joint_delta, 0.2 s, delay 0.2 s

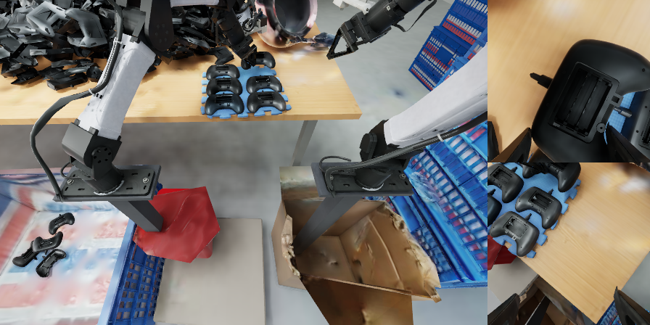R joints -7 73 63 -56 -24 -41, 294 -275 177, 43 36 -83, 64 -77 -1, 91. L joints -31 147 136 -51 14 27, 496 -37 56, 26 -43 -86, -88 -48 -3, 71. Camera -249 -3 418, 59 -2 -81, -2 -100 1

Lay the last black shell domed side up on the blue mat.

R500500500500500500501 L492519500490472455496
